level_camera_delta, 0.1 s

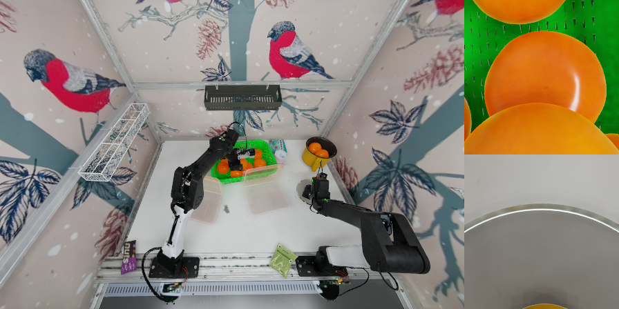R 428 775 386, 33 70 63, 89 1 -47, 36. L 36 701 515, 41 89 19, 13 15 -98, 71. Camera 804, -1 77 64, 100 1 0

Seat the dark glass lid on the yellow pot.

R499507496497500501499 L503503505503498499496
